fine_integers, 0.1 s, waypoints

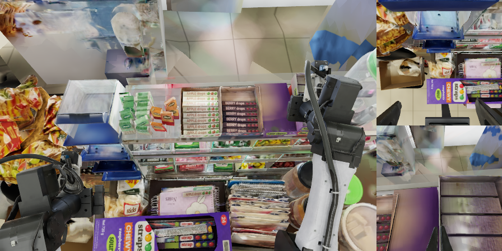R 493 -315 507, 74 -8 -66, -9 -100 1, 2. L 274 255 449, 44 1 -90, 0 -100 -1, 92. Camera 140 -11 1132, 41 -1 -91, -3 -100 -1
49303,-31518,50737,28194,-1278,12692,220,27367,25463,44890,-30507,32,-7153,9180

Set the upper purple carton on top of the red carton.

49861,-32498,49489,28378,-861,12668,0,27380,25448,44914,-30508,37,-7176,9180
